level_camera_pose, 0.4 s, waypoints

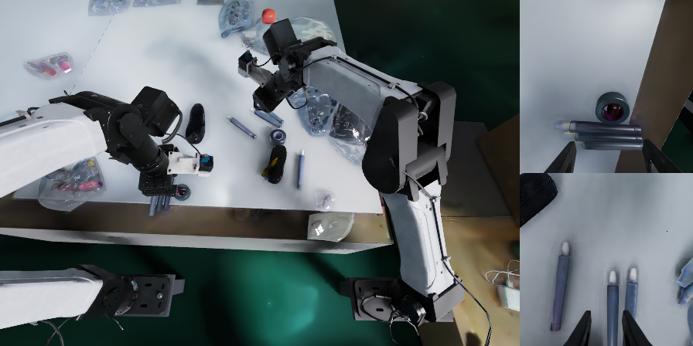R -4 482 453, -42 85 32, 61 0 79, 31. L -219 481 202, 0 100 2, 10 2 -100, 62. Camera 554, -1 91 42, 100 1 0
R499621363458585532561500579031 L445620300500600502510502400062

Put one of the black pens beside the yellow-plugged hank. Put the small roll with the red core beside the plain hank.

R497632366458585532561500579031 L445631300500600501510501401062
